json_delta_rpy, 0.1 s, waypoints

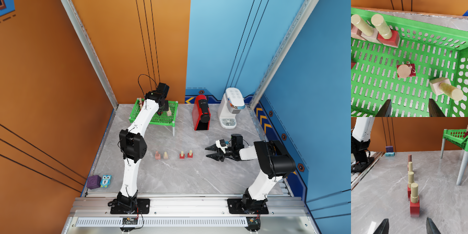R 264 -121 97, 1 100 -8, 100 -1 -3, 42. L 519 167 205, 54 6 -84, 10 -100 -1, 42. Camera -124 66 892, 64 0 -77, 0 -100 -1

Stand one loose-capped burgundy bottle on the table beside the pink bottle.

{"right": {"position": {"x": -0.1, "y": 0.2, "z": 0.2}, "rotation": {"roll": 0.3, "pitch": -0.8, "yaw": 0.4}, "grip": 0.44}, "left": {"position": {"x": 26.5, "y": 7.3, "z": -26.5}, "rotation": {"roll": 0.1, "pitch": -1.8, "yaw": 3.0}, "grip": 0.43}}
